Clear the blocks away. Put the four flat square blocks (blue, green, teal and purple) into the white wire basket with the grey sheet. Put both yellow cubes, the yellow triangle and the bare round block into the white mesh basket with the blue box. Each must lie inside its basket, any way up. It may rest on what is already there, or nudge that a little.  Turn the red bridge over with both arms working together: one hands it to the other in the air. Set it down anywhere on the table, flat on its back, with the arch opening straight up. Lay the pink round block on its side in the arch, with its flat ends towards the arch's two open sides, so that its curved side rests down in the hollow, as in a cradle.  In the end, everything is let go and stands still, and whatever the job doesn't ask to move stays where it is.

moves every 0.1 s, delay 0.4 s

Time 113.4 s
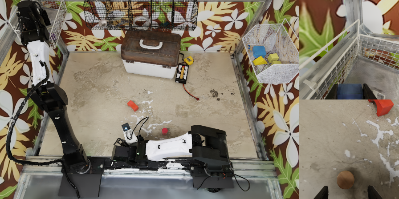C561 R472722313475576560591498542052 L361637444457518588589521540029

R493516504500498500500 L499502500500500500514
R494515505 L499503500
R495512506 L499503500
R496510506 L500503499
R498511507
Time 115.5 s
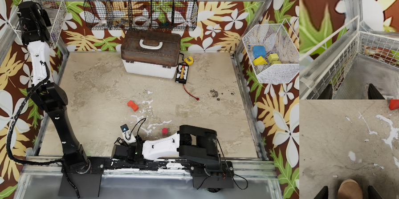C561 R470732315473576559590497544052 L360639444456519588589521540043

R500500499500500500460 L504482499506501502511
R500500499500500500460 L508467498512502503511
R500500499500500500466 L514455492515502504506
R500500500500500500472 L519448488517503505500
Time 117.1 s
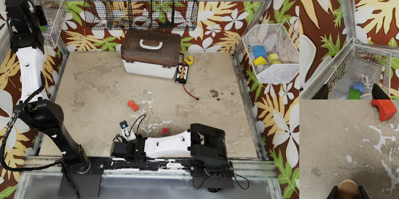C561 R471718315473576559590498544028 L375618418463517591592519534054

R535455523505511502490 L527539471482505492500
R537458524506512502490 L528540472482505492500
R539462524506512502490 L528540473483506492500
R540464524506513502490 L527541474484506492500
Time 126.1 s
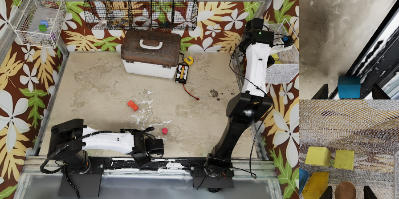C561 R625662376577563504508497400042 L482730295501600496539496408054

L497505501
L496505501
L495505501
L496505501
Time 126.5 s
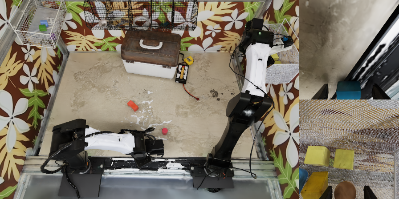C561 R625663376577563504508497400042 L482732295502600496539495408054

L498503501
hold
hold
hold
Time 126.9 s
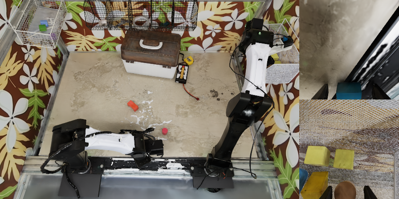C561 R625663376577563504508497400042 L481733295501600496539496408054

hold
hold
R496485500502500495511 L499500500500499501460
R492470500505500490511 L499500500500499501460
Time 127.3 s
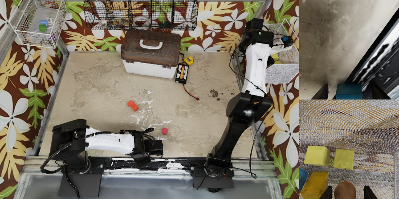C561 R625663376577563504508497400042 L482733295502600496539495408054

R490457499507500485506 L500500500500500501465
R479452499508497485500 L500499500500500500473
R471451498508494487500 L501499500500500500473
R467450495508493489500 L501499500500500500473
R463455492507490492500 L501484501500501498490
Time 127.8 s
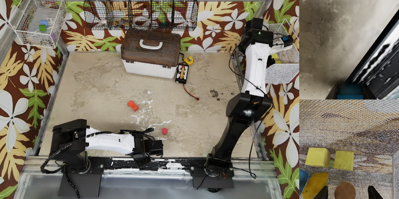C561 R624660377580560505508497400053 L481733295501600496539495408028

R460463491505488496500 L501470501501501497490
R457473490501487498500 L501456501501502495490
R456483492499486500500 L501446504502502492490
R456491492496485501500 L497443507502501491490
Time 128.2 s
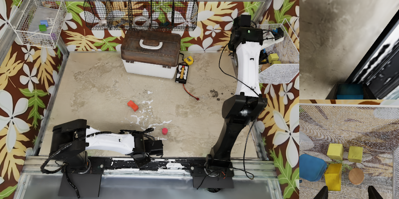C561 R616654381584553512515499401053 L481733295501600496539495408028

R456496491494484502500 L489447511502500493490
R456497490494482503500 L483451516503498494490
R455499489493481504500 L480454519503496493490
R455501488493480505500 L479455521504496492490
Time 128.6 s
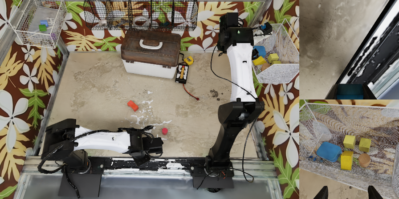C561 R600650382581552526531500405053 L482721295507600496539494408028

R455503489493480505500 L477457523505494492490
R456507488492480505500 L477459525505494491490
R457509489492479505500 L476462526506492491490
R457510489492479505500 L476463527506491491490
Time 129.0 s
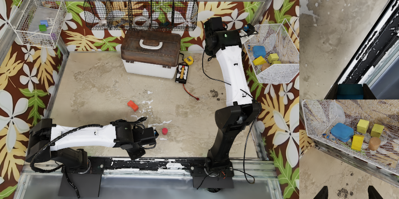C561 R586652381574557535547493412053 L476709301513599498544493410028

R457510489493478505500 L476464527507491492490
R457510490493478506500 L476465528508490492490
R457510490493478506500 L475466528509489492490
R456510491493478506500 L474466528509489492490
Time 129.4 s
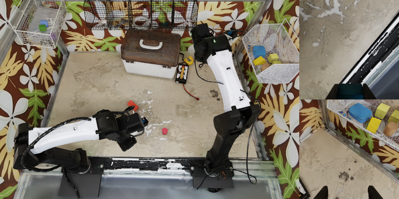C561 R573659379565564541563485424053 L469700309520598504553492416028

R456511490493478505500 L474465528510488492490
R456511489493477505500 L475465529510488493490
R456511489493478505500 L475465528511488493490
R456510490493478505500 L475465529511488494490
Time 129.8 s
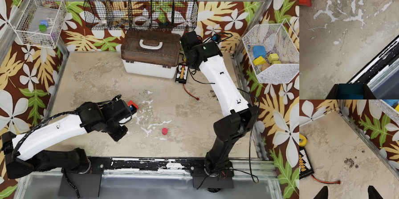C561 R560665377554571546578480440053 L461692318525596512565493425028

R456510490493478505500 L474465529512488494490
R455512490493478505500 L475464529513488495490
R455514490492478504500 L475464528513489495490
R454515491492478504500 L475464529514489496490
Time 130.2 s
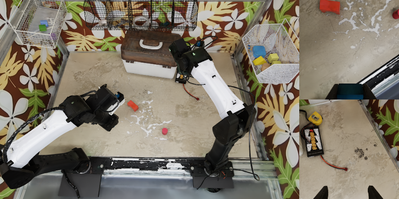C561 R547672375542577548588477460053 L453685327526594523577494437028

R453518492491478503500 L474463529514489497490
R453523492490478503500 L475463529515490497490
R453525492490478502500 L475463531515490498490
R453524491490478502500 L475464532515491499490
